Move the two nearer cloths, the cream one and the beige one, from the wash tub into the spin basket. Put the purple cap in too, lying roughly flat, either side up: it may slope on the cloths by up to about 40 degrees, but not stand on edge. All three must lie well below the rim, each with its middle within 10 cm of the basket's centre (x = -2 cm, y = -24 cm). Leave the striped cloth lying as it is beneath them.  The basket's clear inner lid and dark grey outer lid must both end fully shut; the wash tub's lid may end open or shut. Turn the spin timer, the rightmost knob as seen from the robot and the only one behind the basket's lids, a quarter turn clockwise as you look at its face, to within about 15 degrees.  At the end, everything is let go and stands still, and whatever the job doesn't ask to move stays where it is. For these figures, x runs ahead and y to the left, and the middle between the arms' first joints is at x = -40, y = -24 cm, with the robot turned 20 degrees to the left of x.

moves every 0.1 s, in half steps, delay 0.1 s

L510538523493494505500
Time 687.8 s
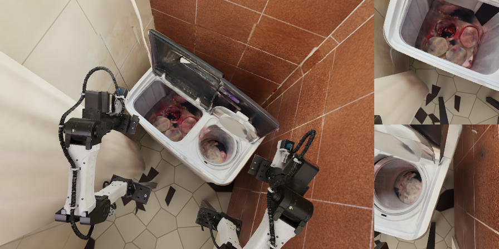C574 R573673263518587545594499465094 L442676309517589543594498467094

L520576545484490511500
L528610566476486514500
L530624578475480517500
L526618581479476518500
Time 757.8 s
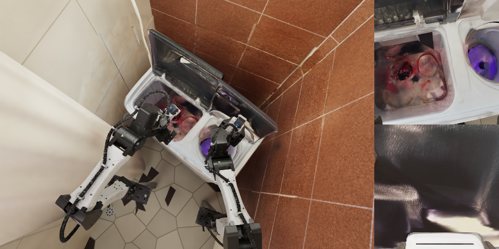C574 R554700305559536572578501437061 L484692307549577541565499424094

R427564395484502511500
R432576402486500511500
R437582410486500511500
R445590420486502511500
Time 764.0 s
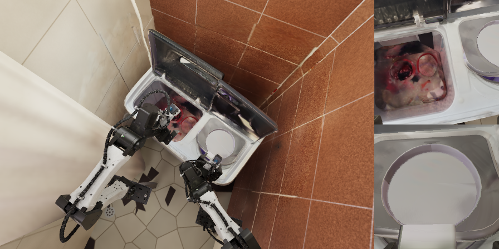C574 R539727271551559562575504434079 L484692307548577541565500424094

R566438460466468512500 L592416492556548517500
R555436466466460516500 L603402496566554519500
R545426480469454520495 L600402505571552520500
R539414493476450523495 L601408508573552524500
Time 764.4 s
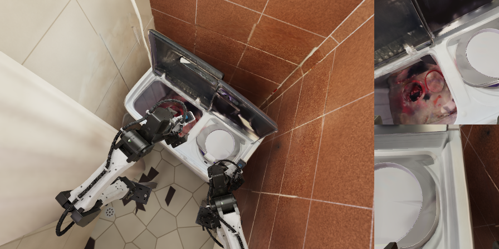C574 R556718262551567554574497433078 L498681303554571545544521413094

R536410506480444524495 L606416516574552526500
R531406517484440523495 L611422519576552527500
R530400531490436522495 L617434528576550529500
R530396545494434521495 L624442533577550531500
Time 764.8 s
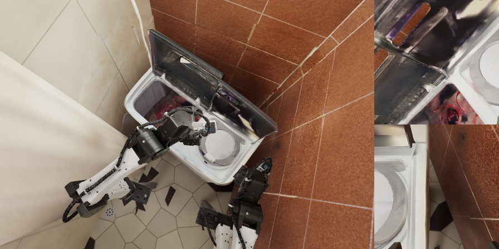C574 R574701256542578546579493439070 L518669304560562550510557418094

R534396553498434521495 L629450538577548533500
R536390555503434518495 L633454539577548535500
R509418551511444514495 L627468542570542530500
R484448546516454511495 L620480546564536527500
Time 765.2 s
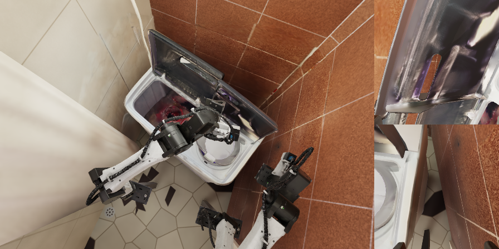C574 R587688257530585543588494452063 L538665310564555554481579442094

R463476541516464511495 L598502548548524518500
R469478542518472509495 L584516548534516510500
R476472547521478506495 L571526546521508504500
R482470548523480506495 L568524549516504499500
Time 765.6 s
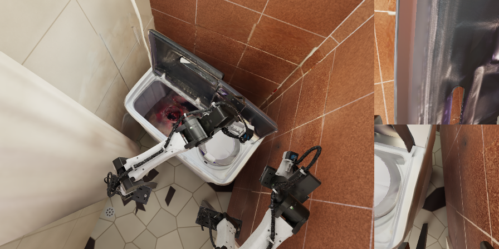C574 R584689257523587543591495459057 L551670317564553555467584458094

R486470545521484504495 L549508536511502496500
R489474541519486505495 L530496521509502494500
R489482532515490503495 L516484509509502492500
R494488523513492504495 L512476508509500492500
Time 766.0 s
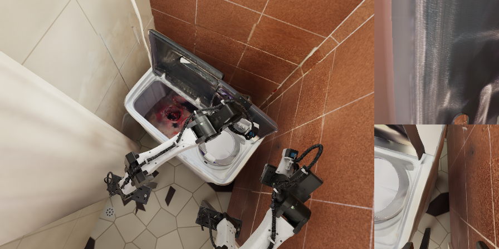C574 R583686260520585549593499464050 L557674320564553556465585460094

R497494515509496503495 L510478508507500493500
R499496508504498501495 L509482506507500495500
R500500502502500500495 L509484505505500495500
R502502500500502500495 L507490505
